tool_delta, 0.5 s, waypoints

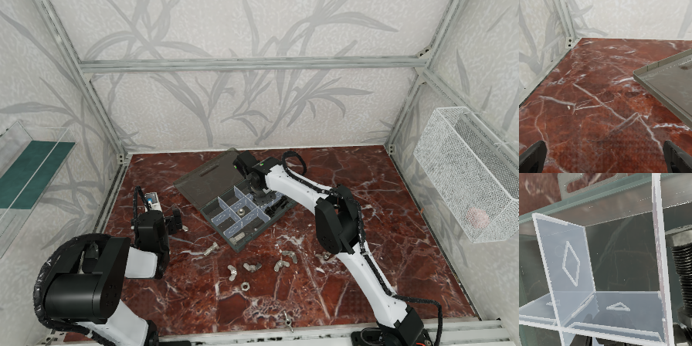R 5 778 593, 4 90 43, 52 35 -78, 22. L -330 735 489, -32 35 88, 95 7 31, 93. Camera 816, 0 74 67, 100 0 0

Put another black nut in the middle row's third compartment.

R501499497499500500515 L500500500500500500500
